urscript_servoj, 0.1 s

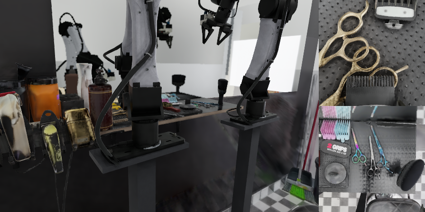R joints -14 77 98 -85 -5 -12, 270 -280 310, 44 -1 -90, -1 -100 1, 92. L joints -18 87 28 6 11 17, 304 100 26, 51 -37 -78, -61 -79 -3, 46. Camera -388 451 220, 81 -55 -22, -56 -83 1
servoj([-0.2431, 1.3504, 1.7046, -1.4848, -0.0871, -0.2123]) # right
rq_move(0) # right
servoj([-0.3102, 1.5102, 0.4889, 0.1001, 0.2004, 0.2949]) # left
rq_move(128) # left

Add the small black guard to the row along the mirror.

servoj([-0.3131, 1.4729, 0.4909, 0.0946, 0.1950, 0.2969]) # left
rq_move(147) # left
